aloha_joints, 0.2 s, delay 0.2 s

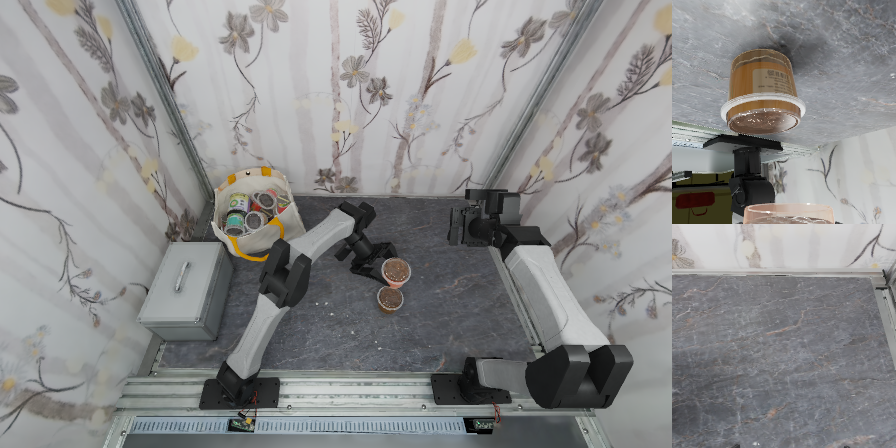R joints -1 73 71 -40 0 0, 341 -310 233, 74 -2 -67, -2 -100 1, 74. L joints -39 136 124 -74 48 -88, 268 -113 157, -43 -60 -67, 76 -64 9, 64. Camera -147 72 882, 64 -3 -77, -2 -100 2
[-0.682, 2.371, 2.156, -1.288, 0.837, -1.542, 0.86, -0.013, 1.271, 1.236, -0.696, 0.007, -0.005, 1.00]

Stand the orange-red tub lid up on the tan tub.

[-0.696, 2.450, 2.166, -1.306, 0.875, -1.566, 0.67, -0.013, 1.271, 1.236, -0.696, 0.007, -0.005, 1.00]
